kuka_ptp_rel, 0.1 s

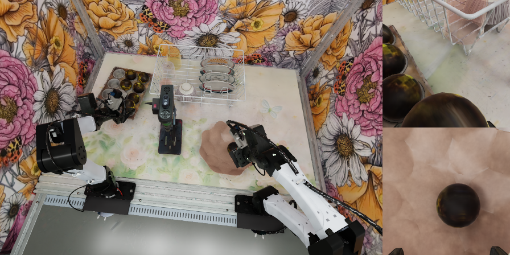R joints 30 50 38 -50 0 -8, 186 -200 114, 40 22 -89, 60 -80 7, 69. L joints 20 88 33 11 50 37, 356 300 94, 70 -55 -45, -62 -78 -1, 57. Camera -133 -23 895, 46 3 -89, 10 -99 2

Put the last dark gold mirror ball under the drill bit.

R: PTP_REL {A1 -1.09, A2 1.60, A3 -2.44, A4 4.32, A5 -0.18, A6 -3.81}
R: GRIP(69.5)
L: PTP_REL {A1 -0.15, A2 1.32, A3 0.78, A4 -0.28, A5 -1.37, A6 0.31}
L: GRIP(55.0)
